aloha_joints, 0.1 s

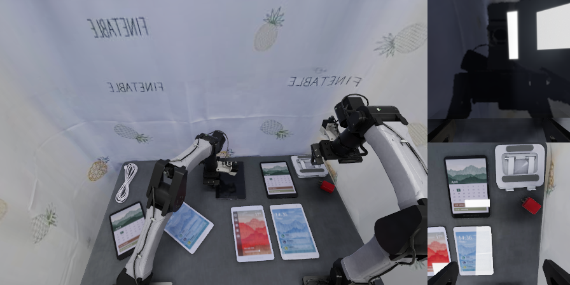R joints -3 94 102 -85 0 -3, 329 -325 247, 22 -1 -98, 0 -100 0, 91. L joints -28 143 124 -68 5 66, 429 65 14, 0 -9 -100, -100 8 0, 92. Camera -76 54 812, 67 0 -74, -3 -100 -3
[-0.491, 2.502, 2.167, -1.181, 0.092, 1.153, 1.00, -0.049, 1.638, 1.789, -1.484, 0.008, -0.048, 0.99]

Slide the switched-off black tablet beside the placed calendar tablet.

[-0.522, 2.542, 2.229, -1.204, 0.098, 1.094, 1.00, -0.049, 1.638, 1.789, -1.484, 0.008, -0.048, 1.00]
